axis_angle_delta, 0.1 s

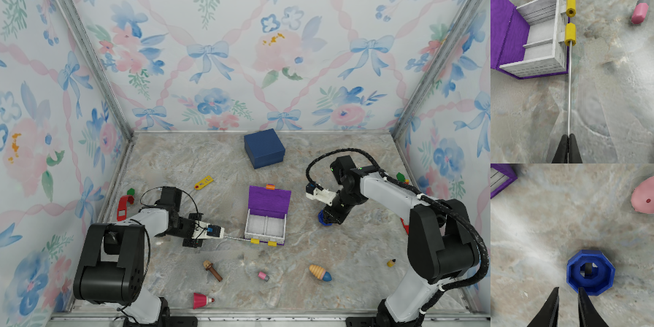R 312 -195 51, 3 19 -98, 78 -62 -10, 19. L 258 170 40, 11 -73 -68, -94 15 -31, 3. Camera -119 70 881, 62 0 -78, 0 -100 0

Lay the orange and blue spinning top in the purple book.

right position: -2.5 0.4 4.3; rotation: -0.97 0.23 0.12 2.7; gripper: 2.9
left position: 0.0 0.0 0.0; rotation: -0.26 0.94 0.22 0.1; gripper: 0.0
